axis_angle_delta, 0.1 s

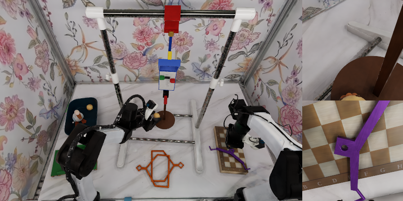R 244 -301 109, -1 0 -100, -93 36 0, 25. L 396 32 124, 53 -76 -38, -82 -58 0, 50. Camera -129 59 887, 64 0 -77, -1 -100 0

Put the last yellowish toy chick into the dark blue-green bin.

right position: 0.0 0.0 0.0; rotation: 0.14 0.07 -0.99 0.1; gripper: 2.6
left position: 0.4 -0.5 -1.1; rotation: 0.28 0.88 0.38 0.6; gripper: 5.1
